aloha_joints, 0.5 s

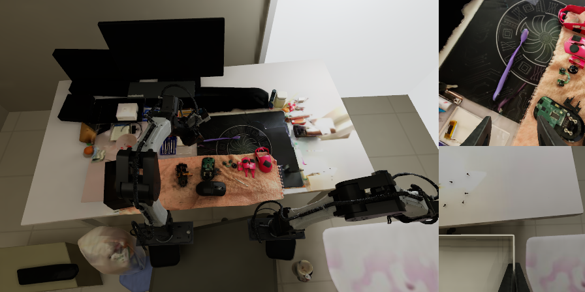R joints -89 113 77 -54 -34 -88, 98 -567 68, 56 0 -83, -1 -100 -1, 2. L joints -7 98 70 -43 33 49, 359 74 130, 22 -57 -79, -89 -45 8, 47. Camera -148 12 968, 48 -2 -88, -4 -100 0
[-0.119, 1.702, 1.224, -0.744, 0.572, 0.853, 0.50, -1.556, 1.965, 1.350, -0.949, -0.595, -1.542, 0.02]

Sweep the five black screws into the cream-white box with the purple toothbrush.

[-0.205, 2.096, 1.427, -0.665, 0.795, 1.217, 0.49, -1.597, 1.981, 1.413, -1.093, -0.645, -1.702, 0.00]
